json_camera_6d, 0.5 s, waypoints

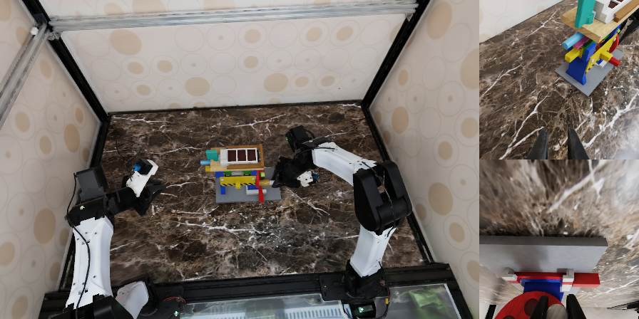R 123 81 980, -48 48 73, 5 85 -53, 15. L -233 77 814, 59 -23 77, 72 58 -38, 19. Camera 927, 0 -54 -84
{"right": {"position": [0.123, 0.081, 0.980], "rotation": [0.875, 0.221, 0.431, 0.047, 0.847, -0.529], "gripper": 0.015}, "left": {"position": [-0.233, 0.077, 0.814], "rotation": [0.361, -0.781, -0.509, 0.723, 0.579, -0.377], "gripper": 0.019}}

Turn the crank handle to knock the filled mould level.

{"right": {"position": [0.115, 0.072, 0.956], "rotation": [0.851, 0.216, 0.479, 0.063, 0.863, -0.501], "gripper": 0.013}, "left": {"position": [-0.233, 0.077, 0.814], "rotation": [0.360, -0.782, -0.509, 0.723, 0.579, -0.377], "gripper": 0.019}}
